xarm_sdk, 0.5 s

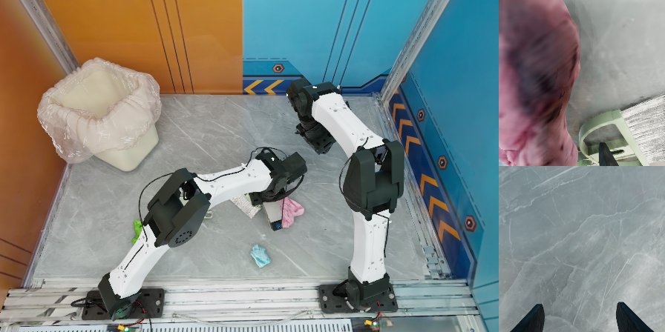R 419 -243 132, 16 -37 -92, -87 -49 5, 59. L 297 -68 24, 26 6 -96, -28 96 -2, 27. Camera -110 1 851, 53 -3 -85, -3 -100 2
right.set_servo_cartesian([419.2, -242.8, 131.5, 177.0, -23.4, -59.2])
right.set_gripper_position(544)
left.set_servo_cartesian([297.0, -67.9, 23.8, -178.9, 15.4, -163.5])
left.set_gripper_position(248)

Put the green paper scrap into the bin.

right.set_servo_cartesian([404.5, -192.4, 134.7, 179.5, -22.8, -39.7])
right.set_gripper_position(537)
left.set_servo_cartesian([287.3, -40.4, 77.5, -179.3, 14.0, -159.6])
left.set_gripper_position(247)
